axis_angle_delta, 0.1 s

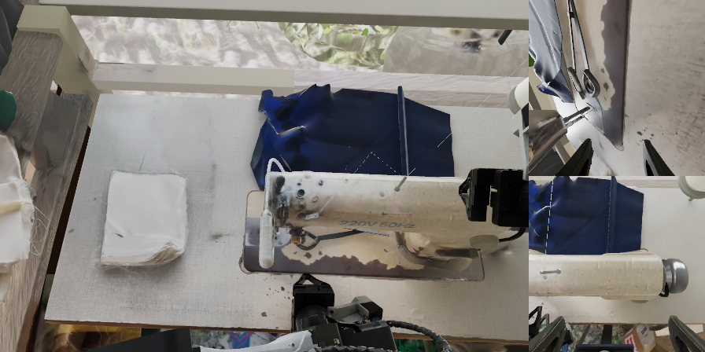R 274 -271 316, 47 0 -88, 1 -100 1, 93. L 178 -35 60, 66 6 -75, -75 -2 -66, 48. Camera 48 35 822, 42 2 -91, 4 -100 0

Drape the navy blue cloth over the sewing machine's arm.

right position: 0.3 0.0 -0.1; rotation: -0.56 0.65 -0.51 0.2; gripper: 9.3
left position: -1.4 4.1 1.2; rotation: -0.24 -0.33 0.91 3.4; gripper: 4.8
